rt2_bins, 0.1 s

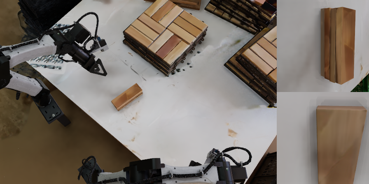R 332 -457 71, -7 4 -100, 40 -92 -7, 84. L 279 139 129, 34 -66 -67, 1 -71 70, 93. Camera 112 -355 1125, 22 30 -93, 80 -60 0

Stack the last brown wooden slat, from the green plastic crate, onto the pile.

0 127 128 121 128 128 128 26 128 128 128 128 128 128 1
